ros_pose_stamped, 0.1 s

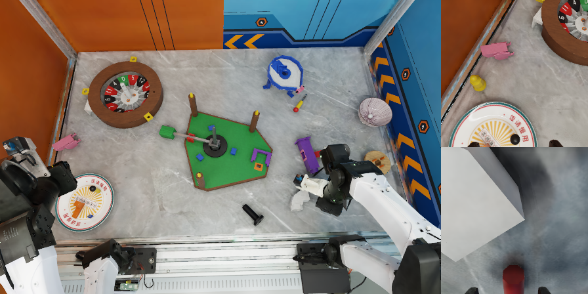R 150 -314 29, -11 -15 -98, 85 -52 -1, 39. L 214 407 241, 65 30 -70, 42 -91 0, 46. Camera 33 21 837, 36 -1 -93, -3 -100 0
right_pose: {position: {x: 0.1502, y: -0.3138, z: 0.0288}, orientation: {x: 0.868, y: 0.488, z: -0.083, w: 0.038}}
right_gripper: {position: 0.0393}
left_pose: {position: {x: 0.2136, y: 0.4068, z: 0.2408}, orientation: {x: -0.900, y: -0.199, z: -0.378, w: 0.085}}
left_gripper: {position: 0.0461}

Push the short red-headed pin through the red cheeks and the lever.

right_pose: {position: {x: 0.1533, y: -0.3145, z: 0.0171}, orientation: {x: 0.869, y: 0.488, z: -0.075, w: 0.039}}
right_gripper: {position: 0.0387}
left_pose: {position: {x: 0.2136, y: 0.4068, z: 0.2408}, orientation: {x: -0.900, y: -0.199, z: -0.377, w: 0.085}}
left_gripper: {position: 0.0457}
